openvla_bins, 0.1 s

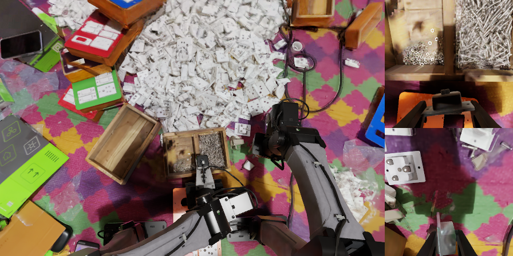R 232 70 706, 3 18 98, 98 21 -6, 26. L 29 177 674, -8 -13 99, 99 -10 7, 56. Camera 769, 0 -25 -97

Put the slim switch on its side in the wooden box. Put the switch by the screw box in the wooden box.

128 128 128 128 128 128 0 128 128 128 128 128 128 43
